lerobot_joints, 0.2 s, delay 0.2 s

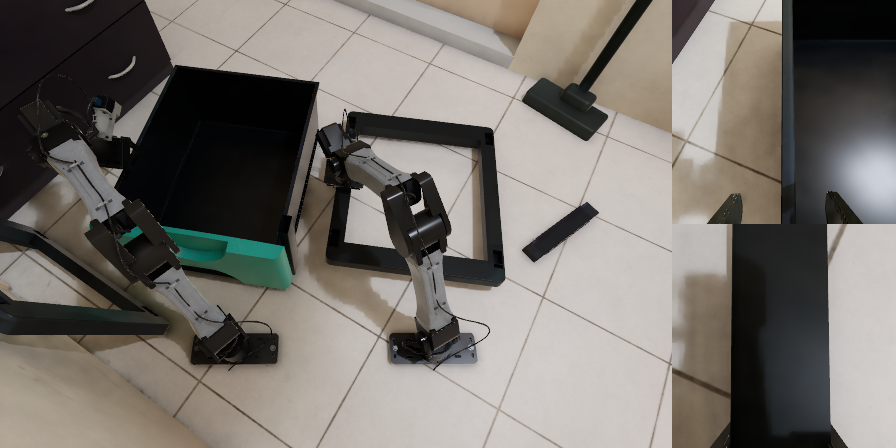R joints 28 122 92 -38 13 34, 449 -32 52, 42 -4 -91, -14 -99 -2, 41. L joints 42 113 114 -62 31 43, 410 482 235, 65 -11 -75, -17 -99 0, 50. Camera -179 -5 994, 46 0 -89, 0 -100 0
{"right_j1.pos": 28.3, "right_j2.pos": 122.2, "right_j3.pos": 91.9, "right_j4.pos": -38.2, "right_j5.pos": 13.4, "right_j6.pos": 34.1, "right_grip.pos": 44, "left_j1.pos": 41.8, "left_j2.pos": 113.3, "left_j3.pos": 114.0, "left_j4.pos": -62.0, "left_j5.pos": 31.4, "left_j6.pos": 43.4, "left_grip.pos": 54}

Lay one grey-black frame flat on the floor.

{"right_j1.pos": 29.4, "right_j2.pos": 125.6, "right_j3.pos": 88.9, "right_j4.pos": -31.2, "right_j5.pos": 17.0, "right_j6.pos": 35.3, "right_grip.pos": 0, "left_j1.pos": 41.8, "left_j2.pos": 113.3, "left_j3.pos": 114.0, "left_j4.pos": -62.0, "left_j5.pos": 31.4, "left_j6.pos": 43.4, "left_grip.pos": 54}
